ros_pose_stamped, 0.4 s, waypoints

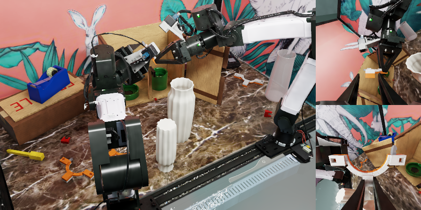R 282 24 277, 29 90 -33, 81 -42 -42, 19. L 272 85 325, 46 -89 5, -57 -33 -76, 43. Camera -474 480 797, 67 -40 -62, -51 -86 0
right_pose: {position: {x: 0.2820, y: 0.0242, z: 0.2775}, orientation: {x: -0.751, y: -0.317, z: -0.380, w: 0.437}}
right_gripper: {position: 0.0195}
left_pose: {position: {x: 0.2719, y: 0.0852, z: 0.3249}, orientation: {x: 0.386, y: -0.572, z: 0.718, w: 0.086}}
left_gripper: {position: 0.0429}

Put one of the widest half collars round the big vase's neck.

right_gripper: {position: 0.0076}
left_pose: {position: {x: 0.2722, y: 0.0809, z: 0.3327}, orientation: {x: 0.378, y: -0.570, z: 0.725, w: 0.083}}
left_gripper: {position: 0.0423}
